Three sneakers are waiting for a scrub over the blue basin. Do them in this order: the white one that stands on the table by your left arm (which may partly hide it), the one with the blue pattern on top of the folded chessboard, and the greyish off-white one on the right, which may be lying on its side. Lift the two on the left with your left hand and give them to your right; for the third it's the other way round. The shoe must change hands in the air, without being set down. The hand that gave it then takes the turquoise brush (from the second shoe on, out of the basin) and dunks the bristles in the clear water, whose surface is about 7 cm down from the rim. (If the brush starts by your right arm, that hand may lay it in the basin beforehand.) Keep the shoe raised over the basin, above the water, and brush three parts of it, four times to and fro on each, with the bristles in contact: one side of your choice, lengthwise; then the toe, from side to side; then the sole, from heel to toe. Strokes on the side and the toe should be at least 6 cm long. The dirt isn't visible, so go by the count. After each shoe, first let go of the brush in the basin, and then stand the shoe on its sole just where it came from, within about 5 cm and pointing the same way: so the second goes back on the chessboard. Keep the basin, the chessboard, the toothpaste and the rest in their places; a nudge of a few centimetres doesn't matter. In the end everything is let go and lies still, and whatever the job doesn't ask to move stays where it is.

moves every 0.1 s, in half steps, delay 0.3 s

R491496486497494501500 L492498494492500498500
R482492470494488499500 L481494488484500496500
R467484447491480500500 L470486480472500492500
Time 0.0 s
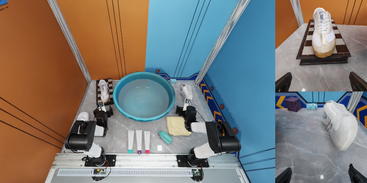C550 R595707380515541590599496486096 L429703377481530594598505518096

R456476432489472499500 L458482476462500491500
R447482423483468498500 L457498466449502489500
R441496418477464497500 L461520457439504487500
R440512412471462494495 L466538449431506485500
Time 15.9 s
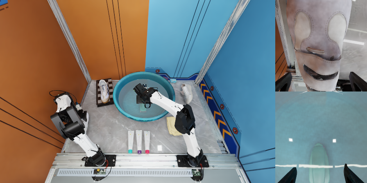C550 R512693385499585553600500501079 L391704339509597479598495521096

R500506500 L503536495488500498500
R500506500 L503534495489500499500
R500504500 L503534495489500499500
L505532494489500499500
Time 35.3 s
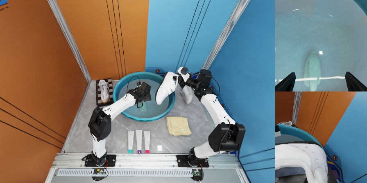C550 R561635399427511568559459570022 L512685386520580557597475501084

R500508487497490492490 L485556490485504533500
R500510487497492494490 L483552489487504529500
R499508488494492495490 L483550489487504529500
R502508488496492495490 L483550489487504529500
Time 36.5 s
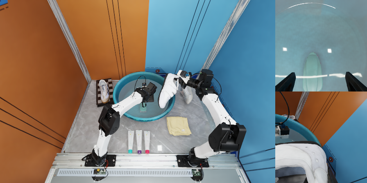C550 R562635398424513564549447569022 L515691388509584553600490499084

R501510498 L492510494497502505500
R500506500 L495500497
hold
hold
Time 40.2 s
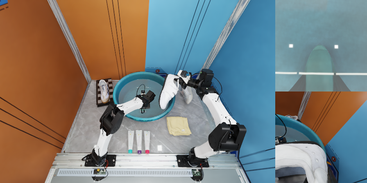C550 R562636397423515562548450572022 L511709385502587549600499498044

L490376502503538495490
L492376503504540493490
L493388496503540495490
L497450494500532496490
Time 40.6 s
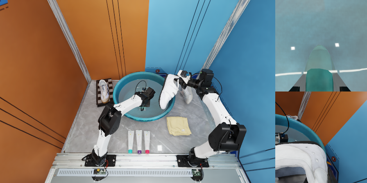C550 R562636397423515562548450572022 L510699385506588548599501486044

L500506491500524496490
L500548491500516496490
L504552497501510494490
L512528508506508489490
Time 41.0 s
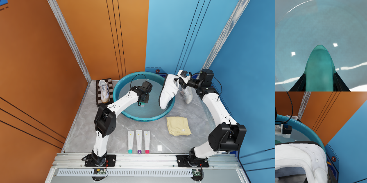C550 R562636397423515562548450572022 L509691385513587547596500473044

L516466517510506485490
L514428516509506487490
R494496503499500502490 L504400509509508487490
R485494508496502503490 L497378505512508486490
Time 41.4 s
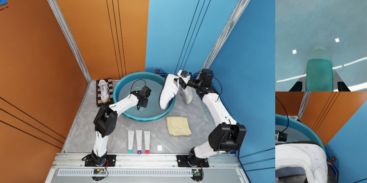C550 R562636397423515562548450572022 L508701383512589544596501471044

R480490512 L484374496509508487490
R482488513 L484392492508508488490
R474480516 L479388489512510486490
R468472519500504504490 L473390482513512484490
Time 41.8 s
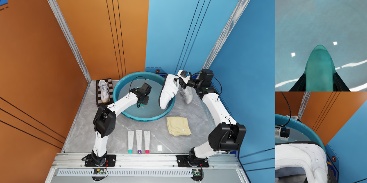C550 R561637398423516562548451572022 L508691384515587546595500470044

R459466522500504504490 L468384479514514482490
R466468518500504504490 L473398484514514482490
R468472519 L473402482514514482490
R465476520504504502490 L475406478515516483490
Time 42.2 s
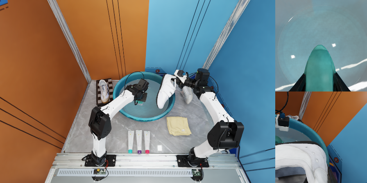C550 R555638399423517561548453574022 L505678384520584550595497468044

R459478522 L473404475516518481490
R450480522507502499490 L470394471520518479490
R449480521509502500490 L468390470521520477490
R461476518509502500490 L478410473516518481490
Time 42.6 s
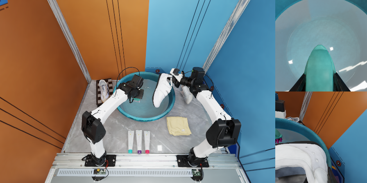C550 R549638401422518560547454575022 L500666382527580554593493465044

R460476517512502499490 L483412471519520481490
R454476519514502498490 L488412467519522481490
R462472516514502498490 L492426471518520482490
R448476518517500498490 L492414467523520478490
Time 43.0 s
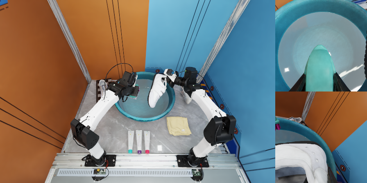C550 R541641403421520558545453576022 L495653379535573559591489461044

R438478520518500496490 L498408461526524475490
R425476524520502497490 L506408463529524474490
R423474523519504498490 L513410466532524474490
R442468520518506500490 L519424476528522476490
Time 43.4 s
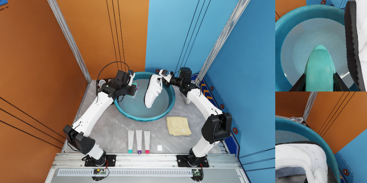C550 R533643405421521557542451576022 L492645375542567561588485455044

R460460520517508502490 L528454490524520479490
R474452520516510504490 L531474500523518482490
R476448519515508506490 L534486504522516484490
R481450515515506506490 L529474501521514486490
